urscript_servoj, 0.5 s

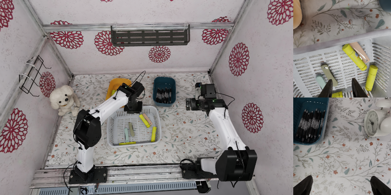R joints 0 75 64 -44 -1 -1, 339 -306 194, 56 0 -83, 1 -100 1, 91. L joints -37 116 102 -66 3 -29, 335 43 118, 9 -13 -99, -14 -98 12, 31. Camera -113 1 951, 55 -3 -83, -4 -100 1
servoj([-0.0039, 1.3171, 1.1182, -0.7705, -0.0239, -0.0202]) # right
rq_move(3) # right
servoj([-0.6478, 2.0237, 1.7839, -1.1484, 0.0568, -0.5134]) # left
rq_move(169) # left

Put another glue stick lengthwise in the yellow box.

rq_move(0) # right
servoj([-0.9558, 1.8727, 1.5413, -0.9552, 0.0836, -0.7979]) # left
rq_move(156) # left
